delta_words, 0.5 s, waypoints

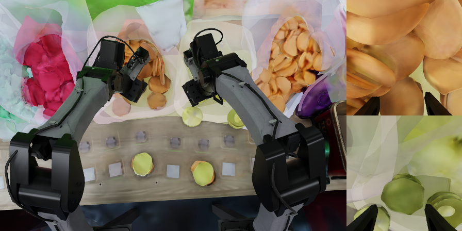R 80 716 274, -8 98 18, 89 -1 45, 68. L -128 736 308, 24 91 33, 82 0 -58, 63. Camera 761, -1 96 27, 100 1 0

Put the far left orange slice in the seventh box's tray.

R right 3 up 3 away 5 cw 1 open 1 L tipaway 0 open 1
